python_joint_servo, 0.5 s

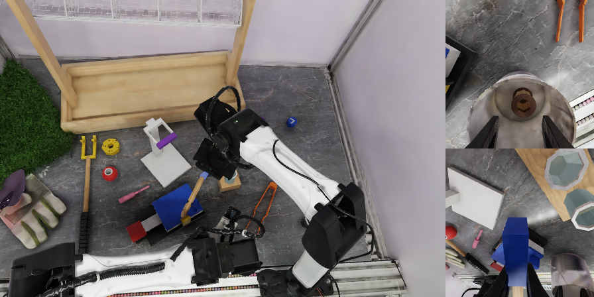R joints 35 104 90 -68 -14 62, 282 -63 135, -2 27 -96, -47 -85 -23, 17. L joints -83 107 78 -47 -16 -50, 96 -82 72, 28 -17 -95, -51 -86 0, 44. Camera 5 -6 865, 42 -13 -90, -6 -99 11
right.servo_j([0.617, 1.824, 1.569, -1.186, -0.237, 1.082])
right.gripper.move(0.017)
left.servo_j([-1.445, 1.864, 1.370, -0.827, -0.271, -0.866])
left.gripper.move(0.044)

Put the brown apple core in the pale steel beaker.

right.gripper.move(0.000)
left.servo_j([-1.446, 1.854, 1.442, -0.915, -0.271, -0.867])
